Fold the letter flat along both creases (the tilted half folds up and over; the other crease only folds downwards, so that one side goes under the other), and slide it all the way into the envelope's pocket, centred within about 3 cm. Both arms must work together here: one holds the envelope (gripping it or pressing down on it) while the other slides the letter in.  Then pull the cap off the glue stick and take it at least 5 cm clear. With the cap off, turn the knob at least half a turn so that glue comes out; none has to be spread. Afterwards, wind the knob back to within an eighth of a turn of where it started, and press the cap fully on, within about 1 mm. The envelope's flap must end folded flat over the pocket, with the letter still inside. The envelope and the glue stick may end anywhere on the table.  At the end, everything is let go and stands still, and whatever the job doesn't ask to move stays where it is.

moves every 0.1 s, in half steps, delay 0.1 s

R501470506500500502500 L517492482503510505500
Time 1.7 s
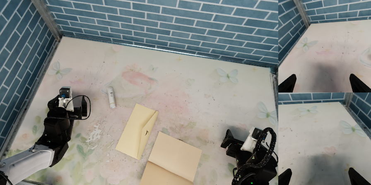C566 R599678287531548582594498465093 L428670324487538592598520505094

R500440510501500506500 L534486465504518511500
R502410518504500507500 L547478450507526517500
R501406526507502517500 L556464446512532520493
R496434521504504532500 L558460443513534522493
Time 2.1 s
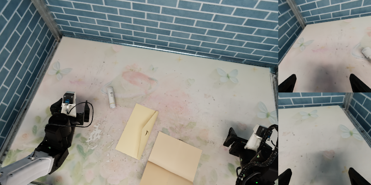C566 R600667289531547583594500465093 L434669317496536593597525495091

R492470510499502537500 L549468451512530520500
R489480506500502541500 L551472449511530522500
R487472509505502544500 L552480443509530525500
R489462515508502539500 L546484446507528525500
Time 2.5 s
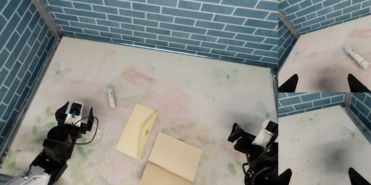C566 R599666289526553581592513462093 L442664310508530595593533482087

R489456518512502540500 L544482446507528525493
R487456519513502542500 L542484445507526527493
R487460517512502538500 L538490447505524525500
R487458517512502540500 L540494443506524527500
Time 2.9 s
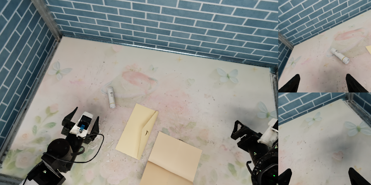C566 R599663291517556581586532460093 L453658300525525594584543466081

R486460519513502542500 L540498443506524529500
R489462516512502538500 L536502446504522528500
R487462519512502540500 L536502446506522527493
R487464519511502543500 L538504443506522529493
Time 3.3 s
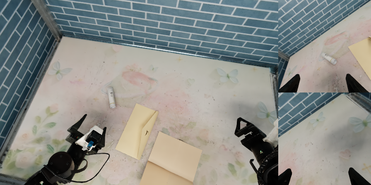C566 R598660292510555583577548459093 L461655291537524590573553456078

R487466519510500539500 L536502448507520527500
R487468519510500539500 L536500448509520527500
R487470519510500541500 L539496449509520527500
R487470519510500539500 L538492454511520522500
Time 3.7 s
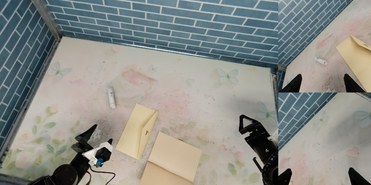C566 R597659293503554584568561458093 L469656282547526584560561448074

R489466518510502541500 L542488453513520522493
R487464519512500540500 L545482452514520520493
R489464518512500538500 L547480452514520518500
R489464518512500538500 L548480454513520516500
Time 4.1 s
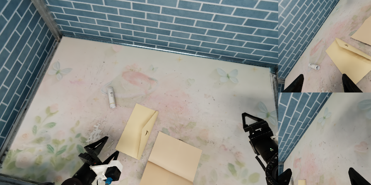C566 R596657294495552585552575458093 L478656271559528576542570442068

R490460522512500540500 L550488453514520518500
R490458522514500538500 L550488453514520518500
R493454524516500538500 L553490451513520516493
R493454524516500538500 L555488448513520514493
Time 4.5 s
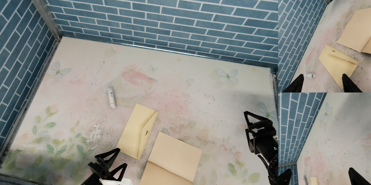C566 R595656295488550586537582458093 L486658263565533568525576440066

R493452524515500536500 L557486448513520512500
R493452524515500536500 L559486447512522510500
R493450524517500535500 L561488447512522510500
R495452524517502535500 L563490447512522508500
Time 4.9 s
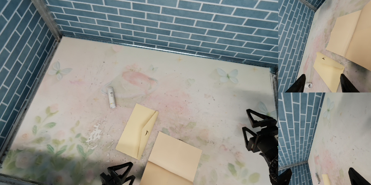C566 R594654296482544588518589459093 L496661251571539558505581441061

R496456519515500525500 L566490444512524508493
R497462515513498516500 L568488443511524506493
R498470513510496508500 L566488444511524506500
R500474510509496502500 L551484457508518500500
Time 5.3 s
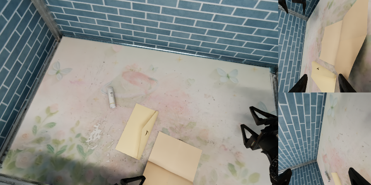C566 R593652298479539590508592461093 L504663243575543551491583445055

R500476510508496500500 L545484462506516501500
R500474510508496500500 L540486467504514499500
R500474510510496498500 L540486467504514499500
R500474510510496498500 L535490471502514500500
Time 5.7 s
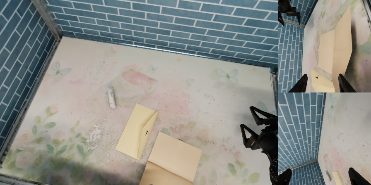C566 R593652298479539589507592461093 L510664237577545545482584449055

R500474510510496498500 L532488475502512500500
R500476510508496498500 L528486478502510498500
R500476510508496498500 L526486478502508498500
R500476508508496498500 L524488479502508500500
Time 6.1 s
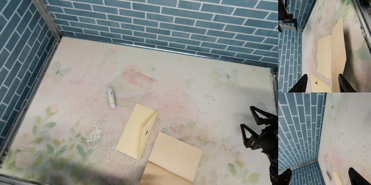C566 R593652298479539590507592462093 L513665234578546542477584451055

R500476508508496498500 L525488481502508500500
R500476508508496498500 L523488483502506500500
R500476508508496498500 L516490489
R500476508508496498500 L511492492
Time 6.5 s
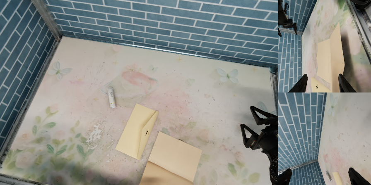C566 R593652298479539590507592462093 L515665232579546540476584452055

R500476510508496498500 L507492495
R502480508508498498500 L507492495
R501486506 L507492495
R500494502 L507492496
